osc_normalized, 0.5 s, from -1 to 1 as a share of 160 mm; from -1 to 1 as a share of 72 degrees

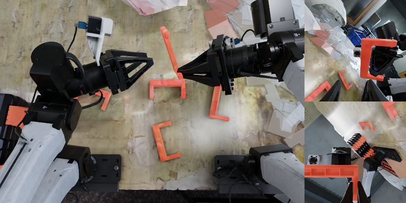R 193 -36 211, -1 92 -38, -67 -29 -68, 9. L 223 47 206, 37 -92 -13, -60 -34 72, 45. Camera -1 -2 708, 25 6 -97, 1 -100 -6

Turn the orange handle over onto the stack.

[0.004, 0.002, -0.007, -0.006, -0.004, -0.006, 1.00, 0.023, -0.028, 0.011, -0.013, 0.003, 0.004, 0.03]
